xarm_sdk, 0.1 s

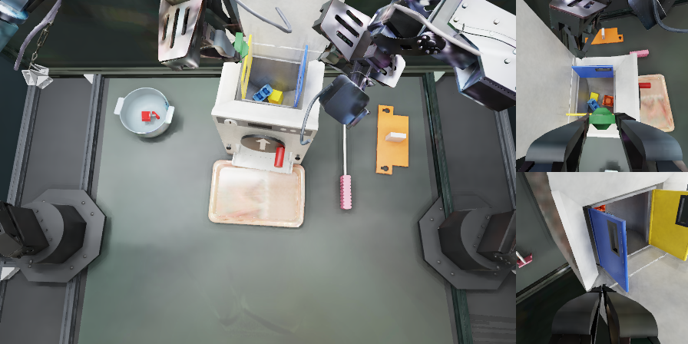R 290 -100 263, 37 39 -84, 28 82 50, 0. L 252 38 351, 3 -50 -86, -99 13 -11, 27. Camera -5 0 703, 22 2 -98, 1 -100 -1
right.set_servo_cartesian([290.3, -99.8, 262.6, 149.2, 11.1, 154.4])
right.set_gripper_position(0)
left.set_servo_cartesian([252.0, 37.6, 351.5, -172.7, -29.5, -101.0])
left.set_gripper_position(415)

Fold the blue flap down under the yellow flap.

right.set_servo_cartesian([287.5, -96.9, 270.0, 148.0, 11.2, 154.6])
right.set_gripper_position(5)
left.set_servo_cartesian([261.6, 31.6, 341.4, -173.7, -29.3, -100.5])
left.set_gripper_position(0)
